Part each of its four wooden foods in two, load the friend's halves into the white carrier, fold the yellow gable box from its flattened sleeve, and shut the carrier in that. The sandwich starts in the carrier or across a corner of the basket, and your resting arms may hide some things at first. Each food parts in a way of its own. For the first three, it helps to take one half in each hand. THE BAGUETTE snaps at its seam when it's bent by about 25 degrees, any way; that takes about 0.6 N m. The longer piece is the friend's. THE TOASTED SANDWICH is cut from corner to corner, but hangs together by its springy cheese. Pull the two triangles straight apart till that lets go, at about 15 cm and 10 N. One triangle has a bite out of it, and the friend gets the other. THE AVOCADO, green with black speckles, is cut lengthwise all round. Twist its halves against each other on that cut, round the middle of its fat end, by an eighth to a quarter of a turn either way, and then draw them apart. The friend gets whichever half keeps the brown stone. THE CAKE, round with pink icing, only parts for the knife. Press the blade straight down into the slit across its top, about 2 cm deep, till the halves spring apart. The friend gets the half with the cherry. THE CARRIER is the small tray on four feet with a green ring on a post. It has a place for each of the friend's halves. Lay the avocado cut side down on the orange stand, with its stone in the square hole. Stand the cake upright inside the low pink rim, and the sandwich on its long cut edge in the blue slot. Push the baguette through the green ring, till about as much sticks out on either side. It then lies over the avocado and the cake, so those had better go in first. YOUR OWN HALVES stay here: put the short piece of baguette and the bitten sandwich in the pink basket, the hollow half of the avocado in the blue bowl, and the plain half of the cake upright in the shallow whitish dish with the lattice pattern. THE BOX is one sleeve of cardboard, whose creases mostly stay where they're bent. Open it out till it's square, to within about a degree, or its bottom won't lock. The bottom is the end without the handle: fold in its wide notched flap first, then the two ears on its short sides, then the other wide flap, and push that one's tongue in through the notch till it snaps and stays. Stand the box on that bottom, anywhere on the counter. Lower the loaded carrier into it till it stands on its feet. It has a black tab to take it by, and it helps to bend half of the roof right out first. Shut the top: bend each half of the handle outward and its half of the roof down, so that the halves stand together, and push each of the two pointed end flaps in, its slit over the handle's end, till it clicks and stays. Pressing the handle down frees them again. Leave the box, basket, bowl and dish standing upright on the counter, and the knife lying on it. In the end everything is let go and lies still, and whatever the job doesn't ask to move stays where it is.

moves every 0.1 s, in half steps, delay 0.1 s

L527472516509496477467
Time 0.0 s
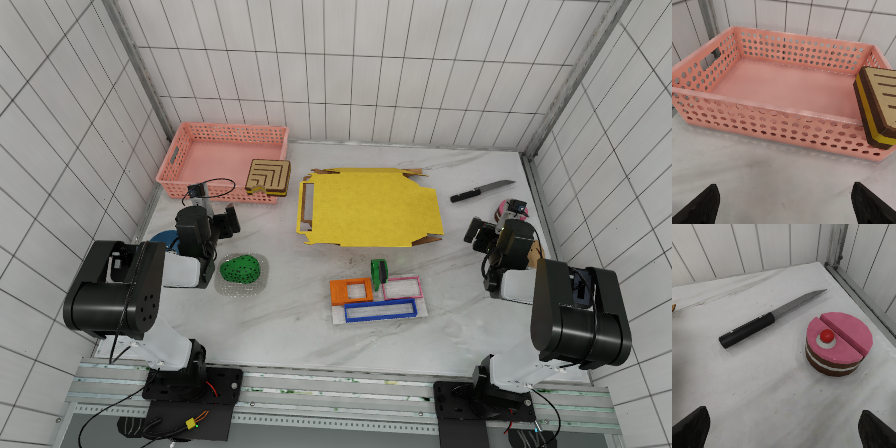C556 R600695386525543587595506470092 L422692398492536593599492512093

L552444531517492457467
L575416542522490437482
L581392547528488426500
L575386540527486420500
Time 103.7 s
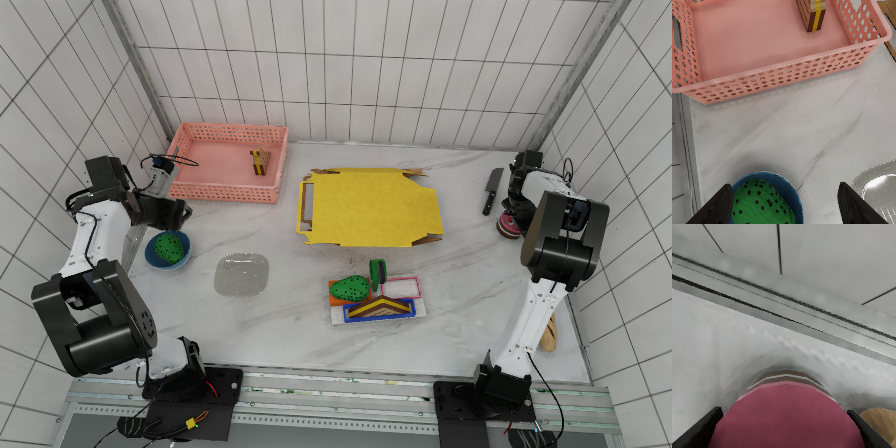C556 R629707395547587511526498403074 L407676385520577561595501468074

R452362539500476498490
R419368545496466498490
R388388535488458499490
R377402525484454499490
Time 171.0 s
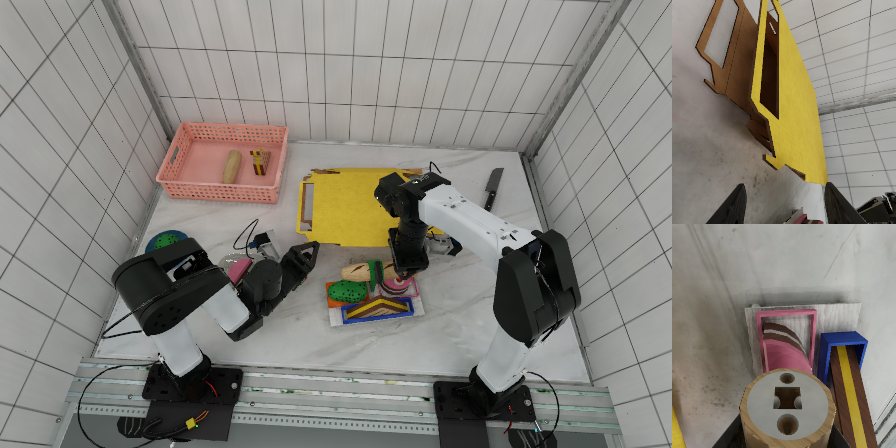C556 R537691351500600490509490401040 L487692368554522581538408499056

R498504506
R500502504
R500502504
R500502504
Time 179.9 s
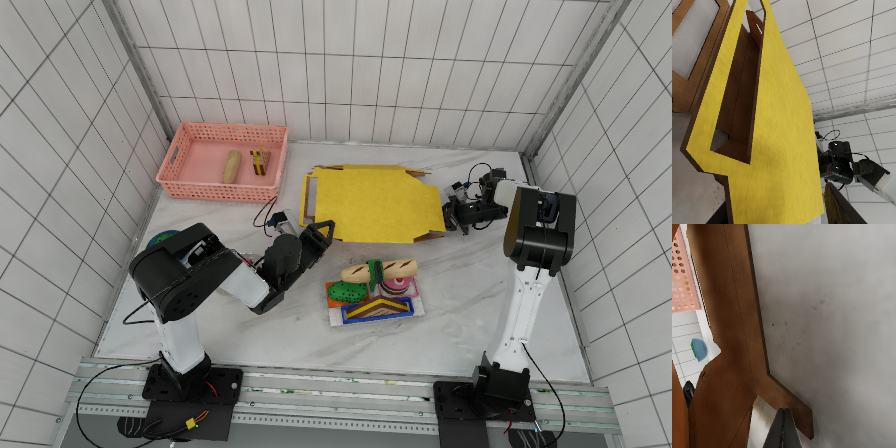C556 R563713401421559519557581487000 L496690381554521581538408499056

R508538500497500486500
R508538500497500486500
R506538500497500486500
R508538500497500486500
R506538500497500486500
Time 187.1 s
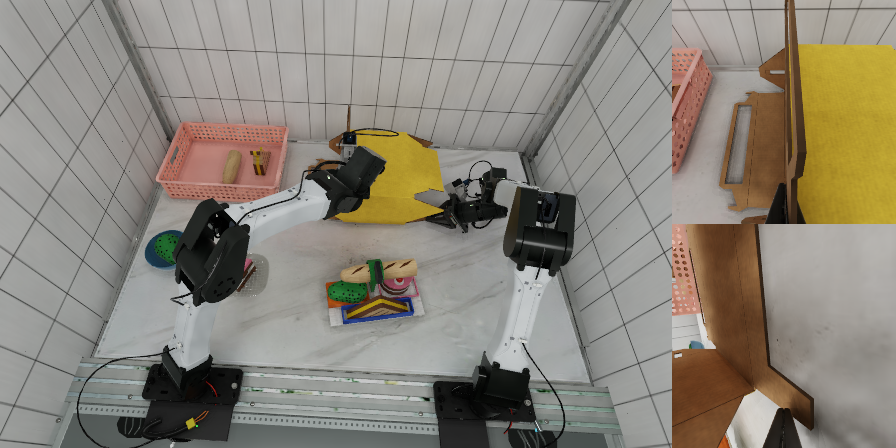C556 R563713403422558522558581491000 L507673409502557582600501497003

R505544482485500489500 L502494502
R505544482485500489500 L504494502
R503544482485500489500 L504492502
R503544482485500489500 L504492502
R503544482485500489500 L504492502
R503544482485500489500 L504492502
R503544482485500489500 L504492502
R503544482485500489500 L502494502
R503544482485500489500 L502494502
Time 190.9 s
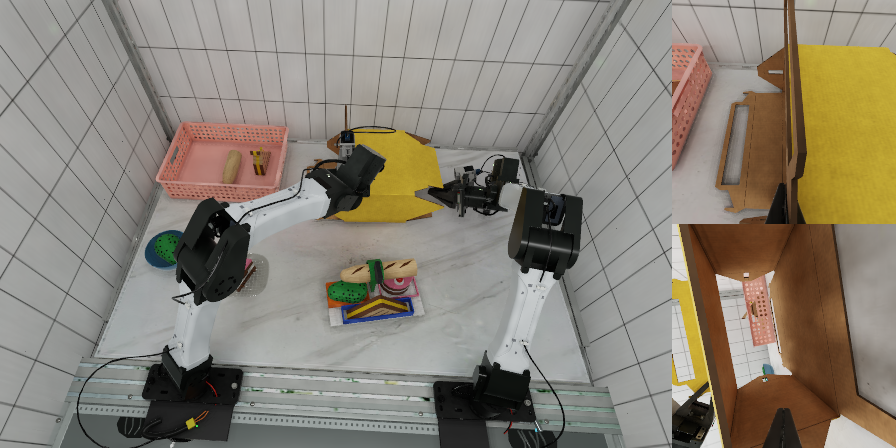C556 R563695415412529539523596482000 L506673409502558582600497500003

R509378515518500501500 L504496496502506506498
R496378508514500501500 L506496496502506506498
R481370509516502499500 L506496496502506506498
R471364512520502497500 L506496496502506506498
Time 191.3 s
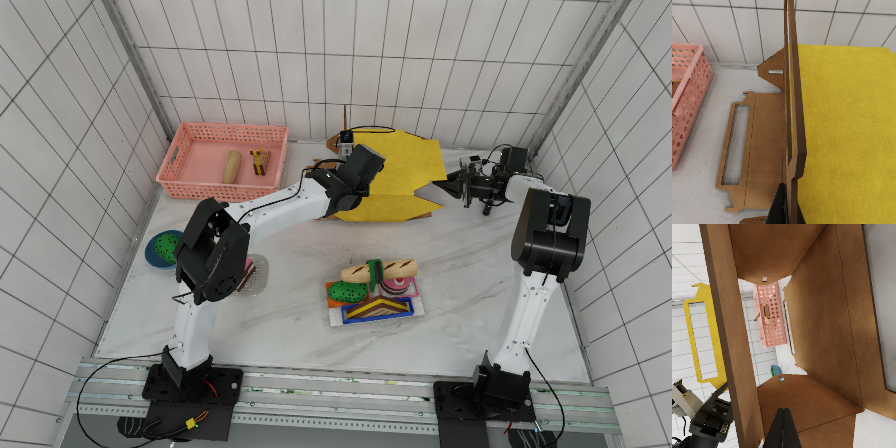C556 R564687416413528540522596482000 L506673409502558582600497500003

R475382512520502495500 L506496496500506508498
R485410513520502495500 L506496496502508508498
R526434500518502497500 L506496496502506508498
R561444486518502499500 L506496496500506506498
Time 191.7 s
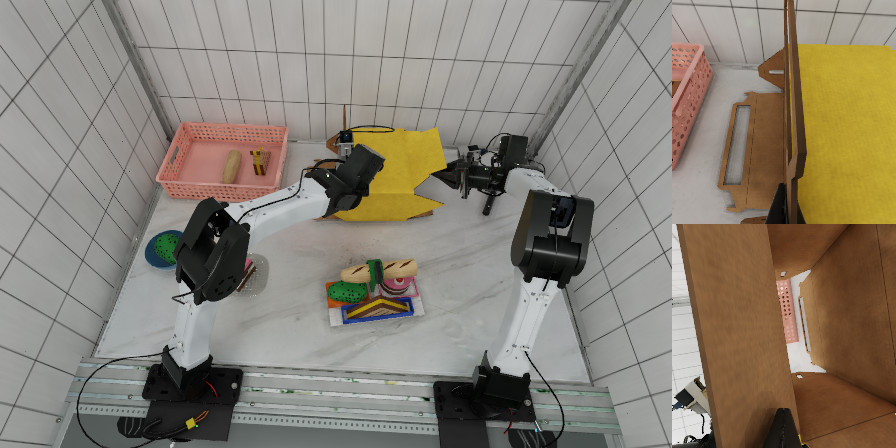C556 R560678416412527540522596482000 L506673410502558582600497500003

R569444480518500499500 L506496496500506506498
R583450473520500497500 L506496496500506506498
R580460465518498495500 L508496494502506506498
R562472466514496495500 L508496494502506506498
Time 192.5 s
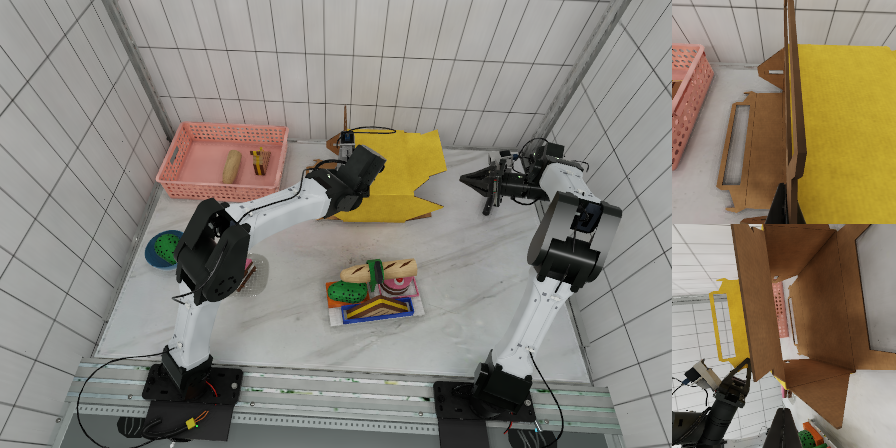C556 R578678408415532542527595484000 L507673408501558582600499499003

R512574467490504469500 L531446448502516538498
R510566473492504468500 L527446456504514538498
R511554483500504464500 L521458455505512544498
R512546493506504462500 L513476453501510550498
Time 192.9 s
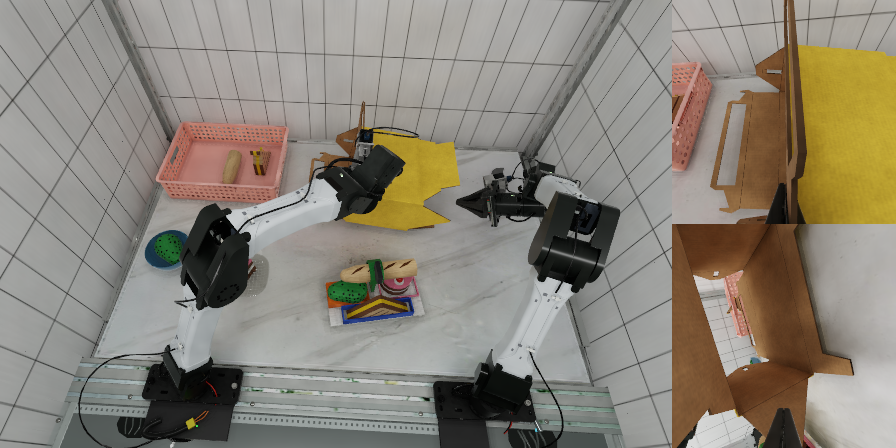C556 R578693400418544537536589472000 L513664402502556583599508493003

R510536497508504465500 L507486457501508550498
R504538508510504473500 L505482454501508552498
R501540516515504479500 L503480450503508554498
R503534520515504483500 L499480456503506550498
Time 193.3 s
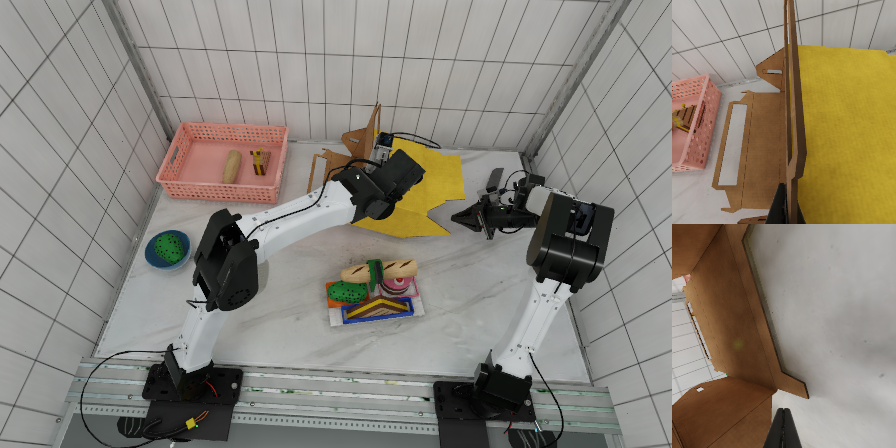C556 R577705396424555535546583468000 L518661397496555584597523489003

R505514524515504487500 L497480448505508556498
R512494527515504491500 L494482442506508560498
R513488523512504493500 L493482446508508566498
R511488515510504495500 L493482454508506568498
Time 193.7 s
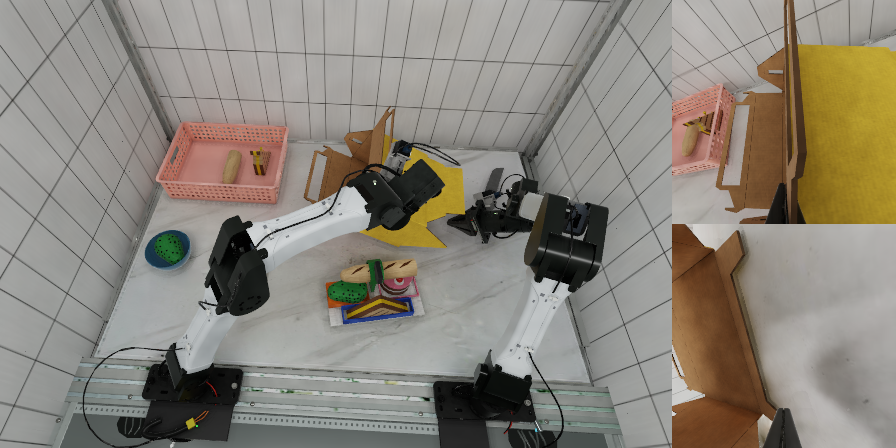C556 R576709397427557537549582471000 L521658390490552585591540486003

R511488513508504496500 L486488471507502556498
R509488511506502496500 L477492483505500544498
R509488511506502496500 L473494490502500534498
R509486511506502496500 L475490491504500528498
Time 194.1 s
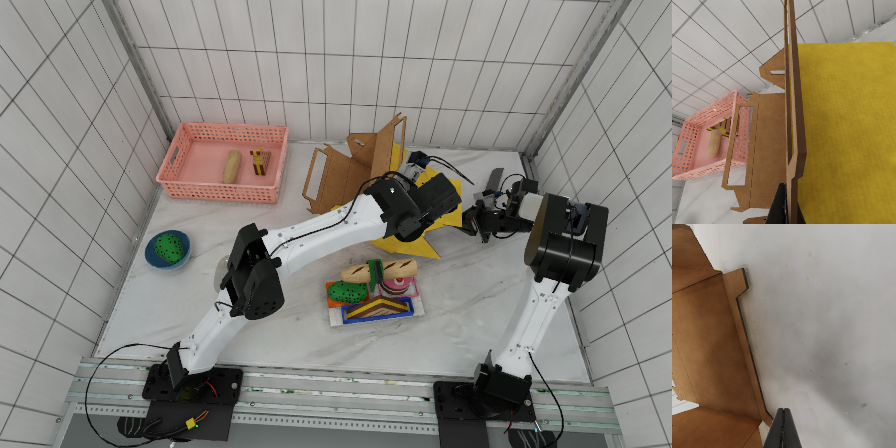C556 R577709398427557537549582471000 L522657386484548586583554486003

R509486511506502496500 L476496499500502508498
R509486511506502496500 L474502508497502490498
R509486513508502496500 L469512510495502476498
R509486511508502498500 L469520516492504464498
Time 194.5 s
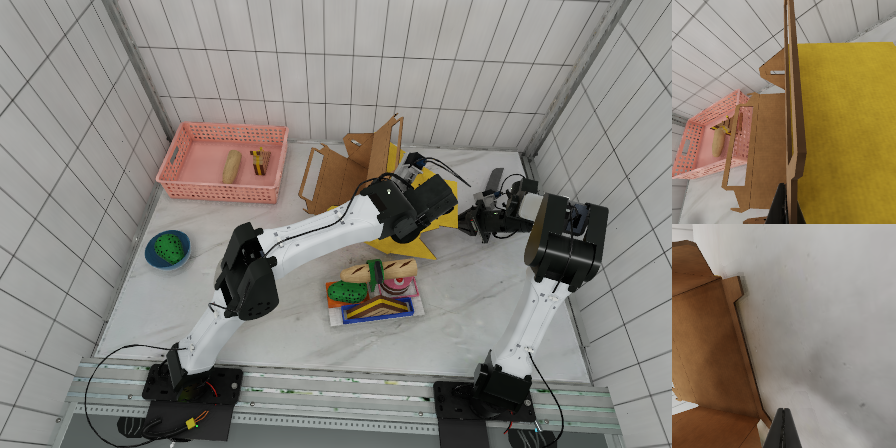C556 R577709398427558537550582471000 L520658386484548586584553486003

R509486511508502498500 L469528518491504454498
R507486512506502498500 L473536518491506448498
R507486512506502498500 L477542515491508446498
R507486512506502498500 L487544511493510448498
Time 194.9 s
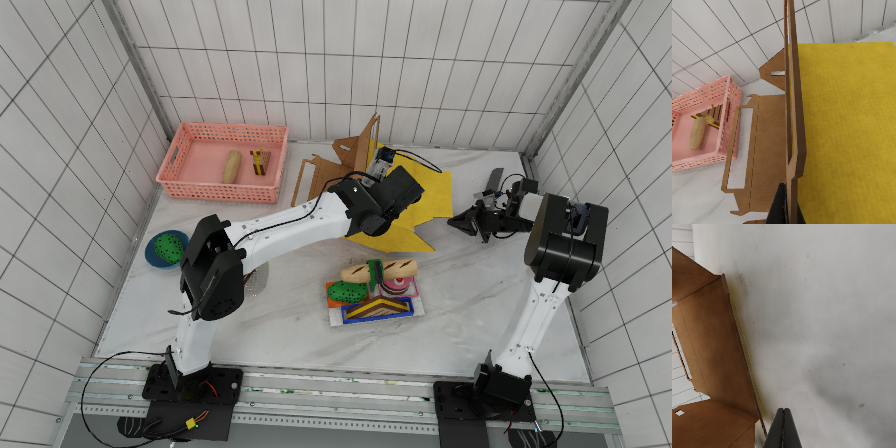C556 R577709398427558537550582471000 L510662390492554584592536486003

R507486512506502498500 L498538504493510456498
R507486512506502498500 L506532500494512462498
R507486512506502498500 L510526493494514470498
R507486512506502498500 L505518490497512476498
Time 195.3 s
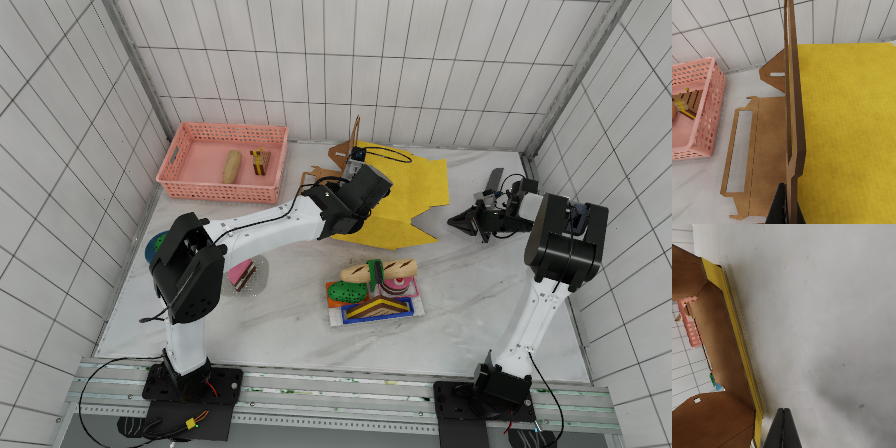C556 R577709398427558537550582471000 L505668393502556583598516487003

R507486510506500498500 L501512488497512482498
R504486508506500498500 L501508488497512486498
R504486508506500498500 L497504488497512488498
R504488508506500498500 L497502486497510490498
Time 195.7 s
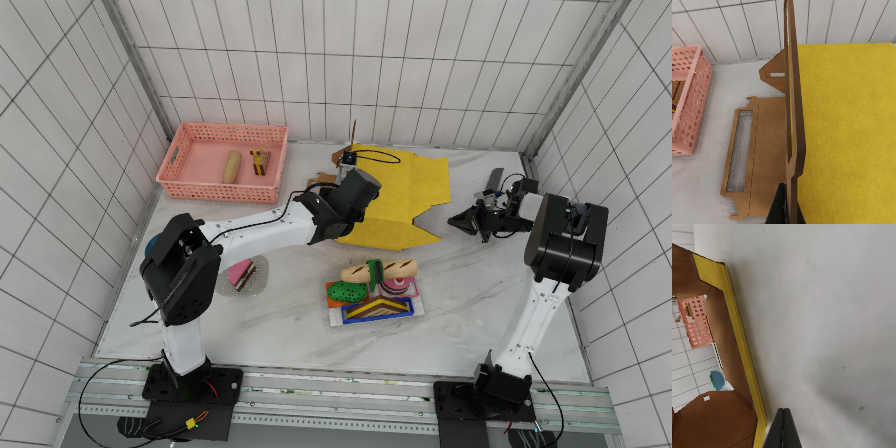C556 R577709398428558538550582471000 L505672393508557582599506486003

R504488508506500498500 L493502486497510490498
R504486508506500498500 L497498486498510492498
R504488506 L499494486498510494498
R504488506 L503490486500510498498
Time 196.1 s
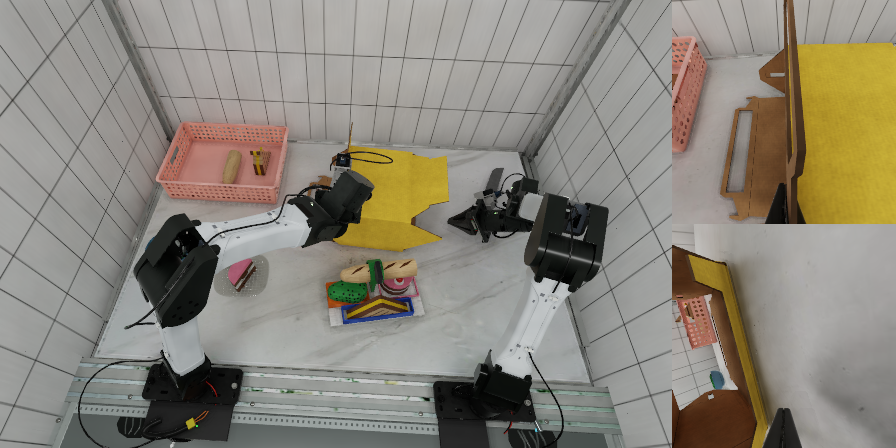C556 R577709398428558538550582471000 L503674394511557581599501486003

R502488506 L503490484500510500498
R502488506 L503490484500510500498
R502488506 L503488484500510500498
R504488506 L503488484500510500498
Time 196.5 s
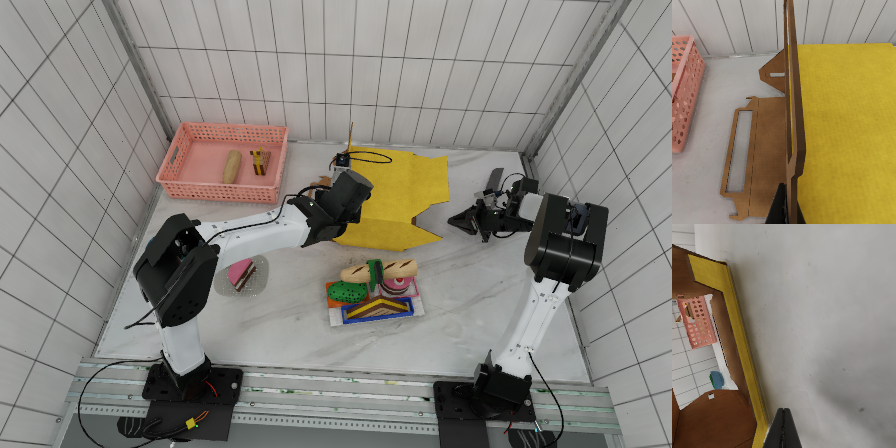C556 R577709398428557538550582471000 L503674394512557581599500485003

R504488506 L503488484500510500498
R502488506 L501488484500510502498
R502488506 L501488484500510502498
R502488506 L501488484500508502498
R504488506 L501488484500508502498
R504488506 L501488484500508502498
R502488506 L501488484500508502498
R502488506 L501488484500508502498
R502488506 L499490486500508502498
R502488506 L497490488500508502498
R502488506 L497492488500506502498
R502488506 L499492488500506502498
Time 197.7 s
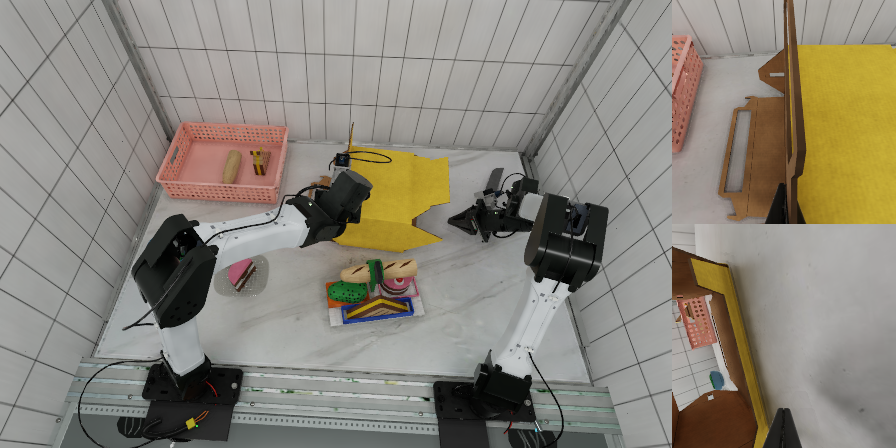C556 R577709398428557538550582471000 L504674393513557581599499485003

R504488506 L499492488500506502498
R504488504 L499492490500506502498
R502488504 L499492490500506502498
R502488504 L499492488500506502498
R502488504 L499492488500506502498
R502488504 L499492488500506502498
R502488504 L499492490500506502498
R481488509506500498500 L499492490500506502498
R461488512508500496500 L498492492500506502498
R443494513506502496500 L498494492500506504498
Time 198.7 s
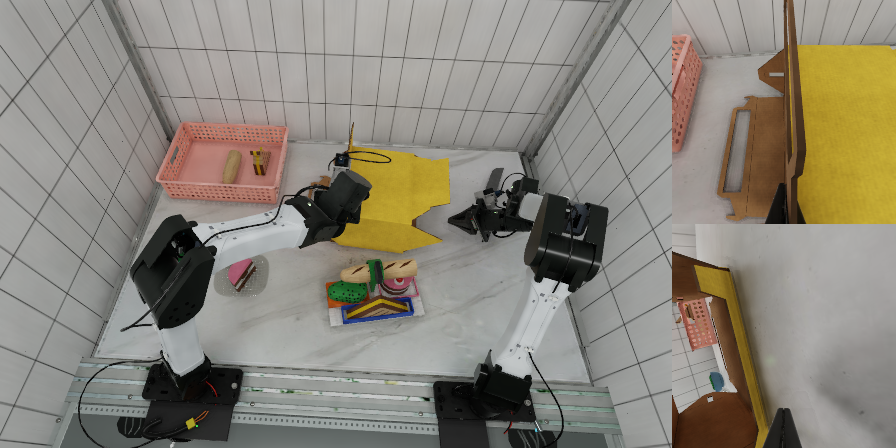C556 R577709399428558539550582472000 L504673393514557581599499484003

R433498512506502496500 L500494492500506504498
R435500516504504498500 L500494492500506504498
R441500520504504498500 L500496492500504504498
R441496522506506498500 L500496492
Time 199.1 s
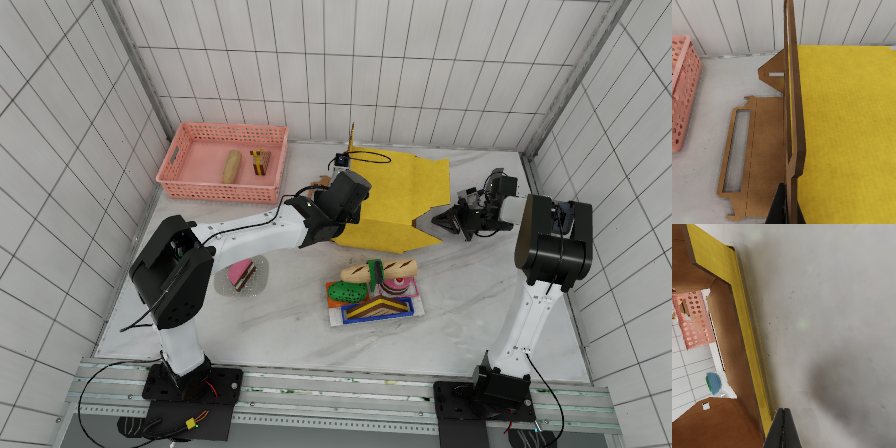C556 R565710400428558538552581473000 L503673393514557581599499484003

R439492522506504498500 L500494492
R447480517508504506500 L498496494
R457468519511502511500 L498496494
R467464518513502515500 L498496494
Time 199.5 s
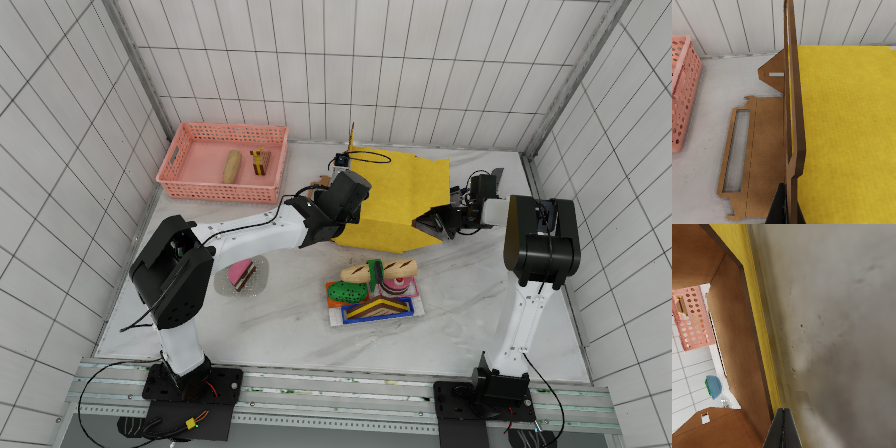C556 R555711402428558538551581473000 L503673393514557581599499484003

R463460518513500517500 L500496494
R455460519515496517500 L500496492
R449464519515494519500 L504496492500506502498
R459468515513494515500 L506498492500506502498
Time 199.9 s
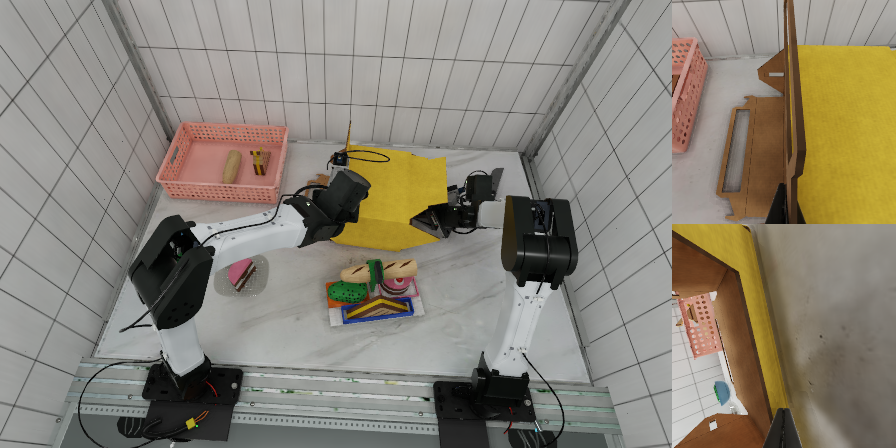C556 R552710404427555542547584472000 L502672394512557582599500486003

R461476512511494515500 L507502490498508502498
R463482510509494513500 L509504489498508502498
R461486510509492513500 L511506489496510502498
R464490506509492511500 L513508487496510502498
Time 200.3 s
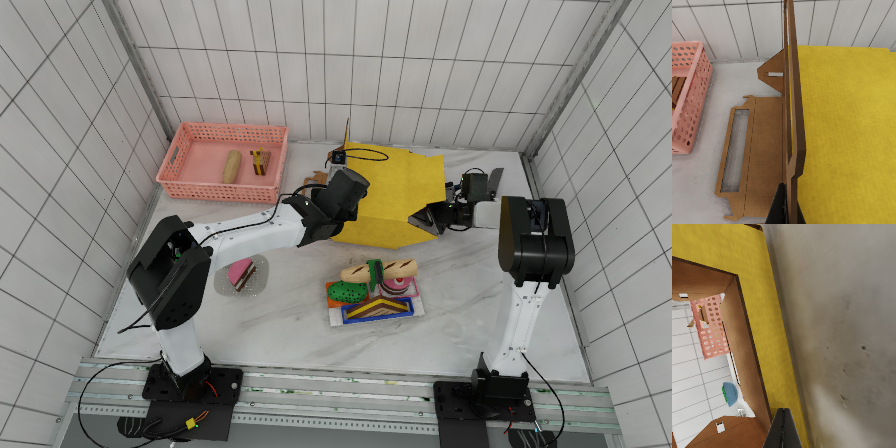C556 R549708406426552543544586473000 L501672394511556582599500487003

R466494508509492511500 L513508487496510502498
R467496510509494511500 L515508485496510502498
R465498510507494510500 L515508485496510502498
R466500508507494510500 L515508485496512500498
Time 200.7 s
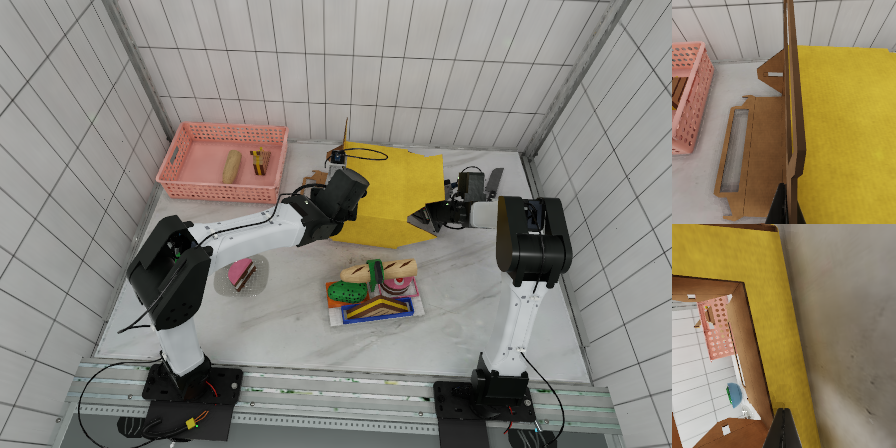C556 R547707408425549545542587475000 L501671394510556583599500488003

R470502504506494508500 L515508485496512500498
R476504503506494506500 L515508485496512500498
R480506501504494506500 L519506487496512500498
R482508499504494504500 L519506487496512500498
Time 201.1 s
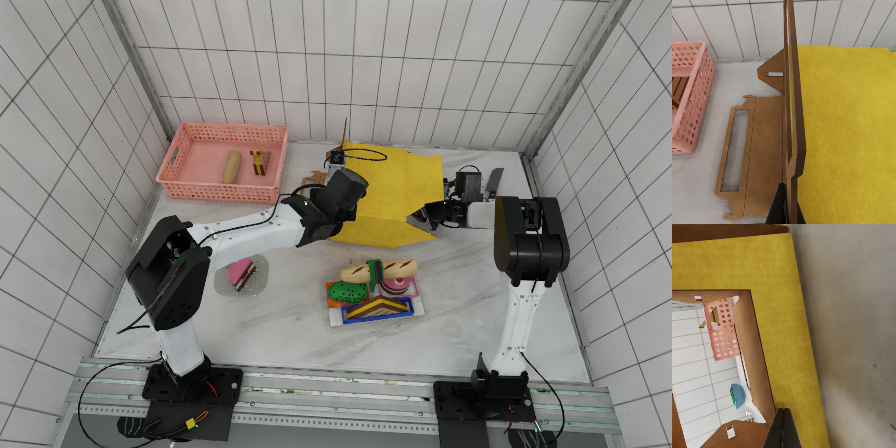C556 R545706409425547545541588476000 L500672394510556582599500488003

R482508497504492504500 L519506487496512500498
R482508497504492504500 L519506487496512500498
R482508497504492504500 L517506487496510500498
R482508497504492504500 L519506487496510500498
R482508497504492504500 L517506489496510500498
R482508497504492504500 L517506489496510500498
R484508497502494504500 L517506489496510500498
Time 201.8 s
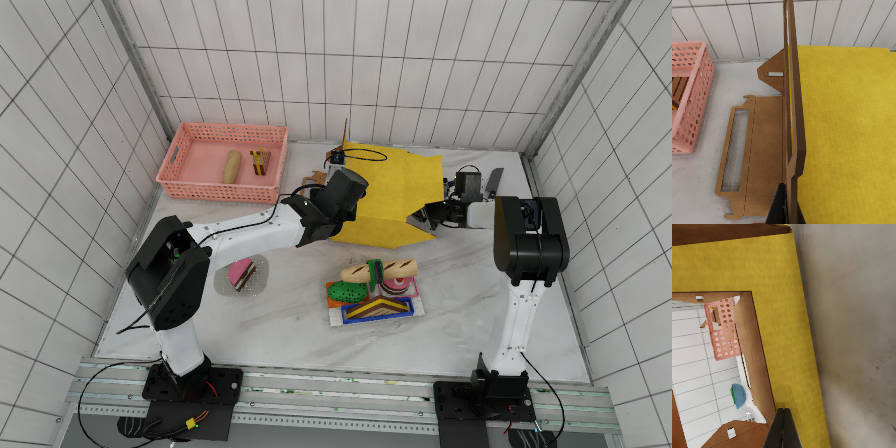C556 R545706409424547545540588477000 L500672394510556582599501487003

R486508497 L517506489496510500498
R492506494 L517506487496510500498
R494508494 L517506489496510500498
R496506494 L515506489496508498498
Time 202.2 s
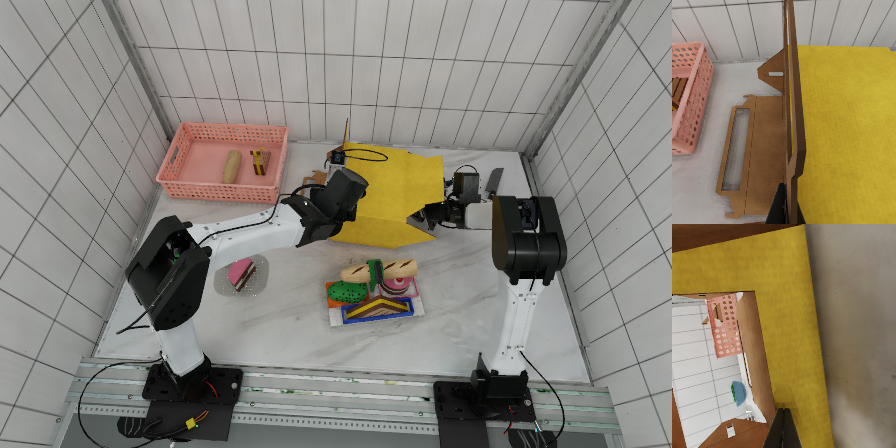C556 R544706409423545545540589479000 L501672394510556582599501487003

R496506494 L515506489496508498498
R496506494 L515506489496508498498
R496506494 L515506489496508498498
R496506494 L515506489496506498498
R496506494 L515506489496506498498
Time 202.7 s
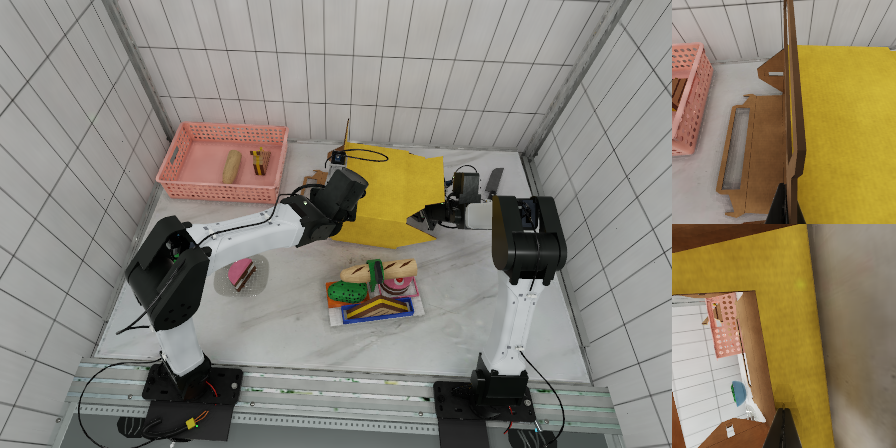C556 R544706409423545545540589479000 L501672394511556582599502486003

R496506494 L515506489496506498498
R496506494 L515506489496506498498
R496506494 L515506489496506498498
R498506494 L515506489496506498498
R498506494 L515506491498506498498
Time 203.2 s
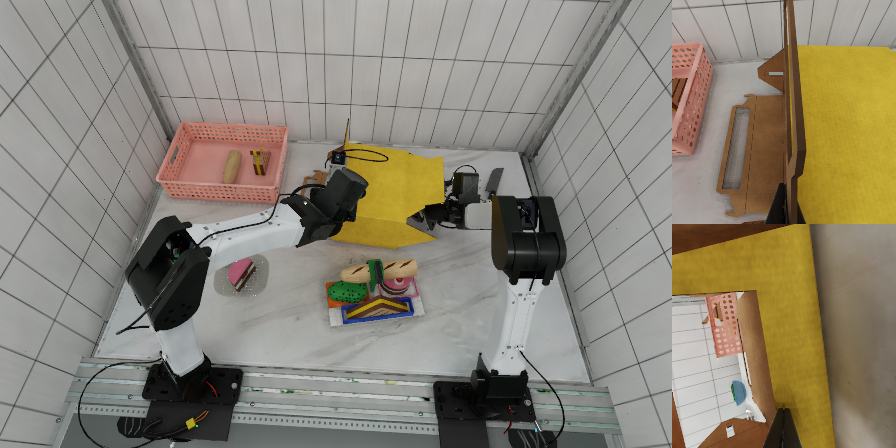C556 R543706409423545545540589479000 L501672394511556582599502486003

R500504496 L513506491498506498498
R502504496 L512504493498506498498
R502504498 L512506495
R502504496 L512506495
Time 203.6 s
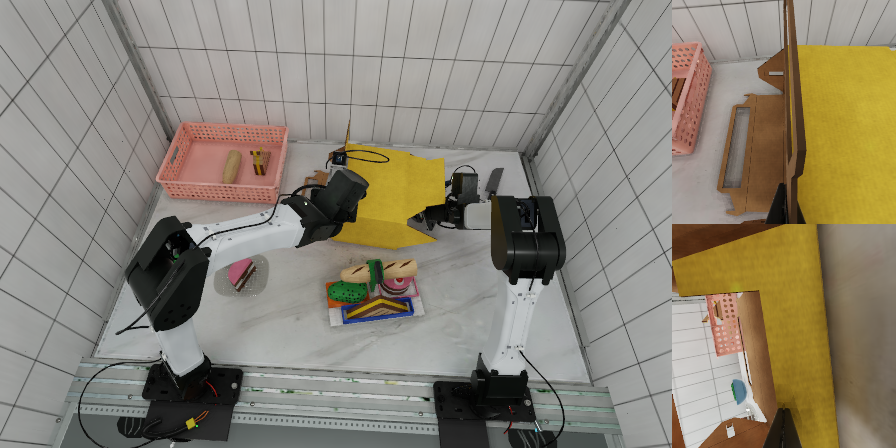C556 R543706409422545544540589480000 L501672393511556582599502485003

R502504500 L509506491
R504504504 L509506489
R504504504 L509506489
R504504504 L509506491
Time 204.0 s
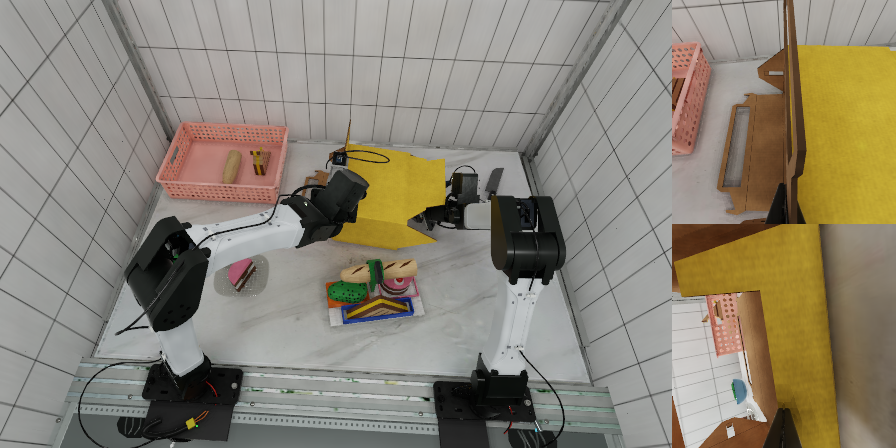C556 R543706409422544544539590480000 L501672393512556582599502484003

R504502506 L508506496
R506502506 L508508496
R506502506 L508506496
R506502506 L508506498
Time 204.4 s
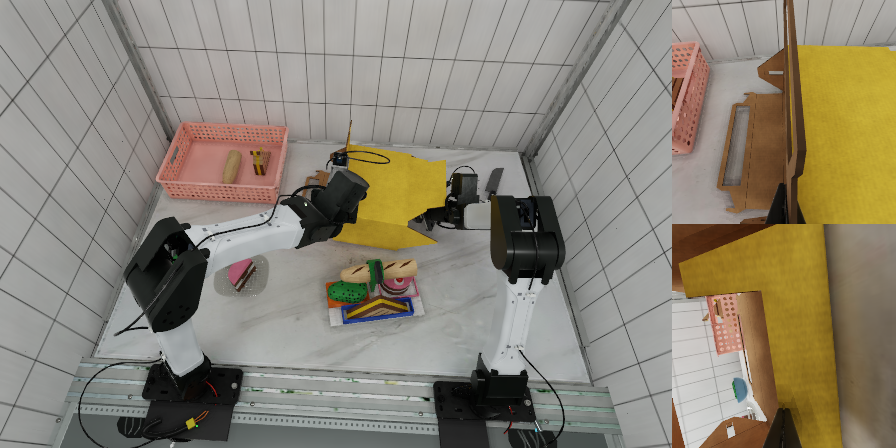C556 R542706409421544543539590480000 L502671392512557582599502484003

R506502506 L508506496
R506502506 L508506496
R506502506 L508506498
R506502506 L508506498
R506502506 L508506498
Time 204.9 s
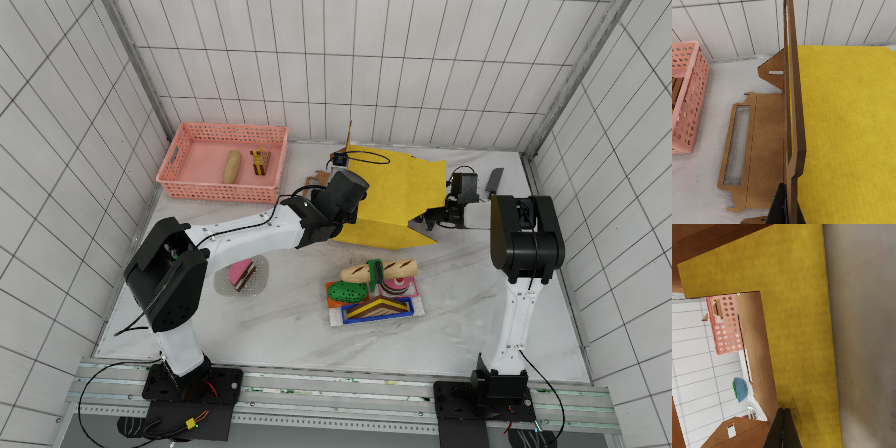C556 R542707409421544543539590479000 L501672392512557581599502484003

R506500504 L508506498
R504500504 L508506498
R506500504 L508506498
R504500504 L508506498
R506500504 L508506498
R506502504 L508506498
R504500504 L508506498
R504500504 L508506498
R506500504 L508504498
R506500504 L508504498
R504500504 L508504498
R504500504 L508504498
R506502504 L508504498
R506500504 L508506498
R529488490 L508504498
R551474477504504498500 L508504498
R564466466 L508504498
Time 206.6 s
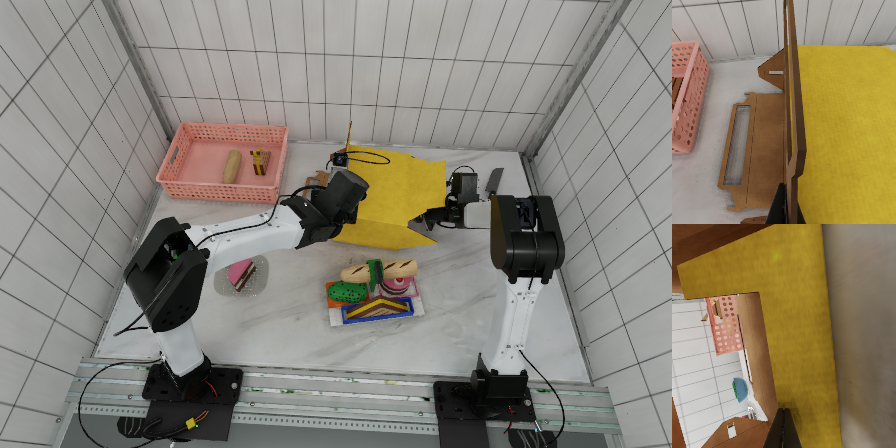C556 R543707408421545543539589478000 L502672392513557581599502483003

R581462473509506509500 L502506500
R587458489517508519500 L488506507
R572462498519506519500 L477504513502490504498
R573462508524508525500 L471500518504486506498
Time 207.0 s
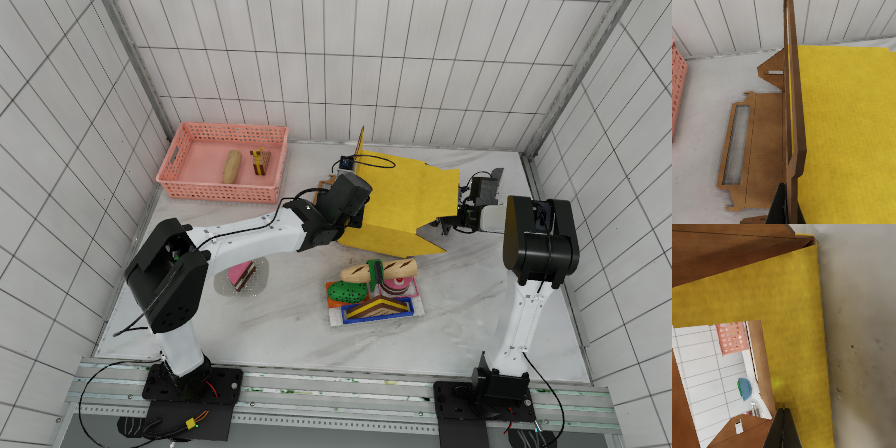C556 R554706406422542546534591476000 L507673389521558579597497476003

R575462513526510528500 L467498520504484508498
R563472510524508527500 L463496522506482508498
R565470520522508525500 L461496524506480508498
R564458536525506523500 L461496524506482508498
